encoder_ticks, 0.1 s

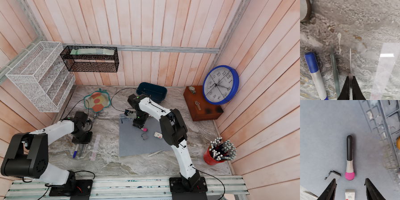R joints 37 128 107 -70 0 -28, 345 -48 58, -1 -1 -100, 91 -42 0, 48. L joints -3 89 45 -44 0 -2, 241 292 20, 3 0 -100, -1 -100 0, 5. Camera -105 -59 853, 64 -5 -77, -3 -100 4
2467,3507,3266,1254,2053,1724,48,2018,3056,2558,1549,2053,2021,5

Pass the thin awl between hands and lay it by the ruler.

2466,3509,3266,1256,2050,1728,48,2021,3066,2559,1522,2051,2024,0
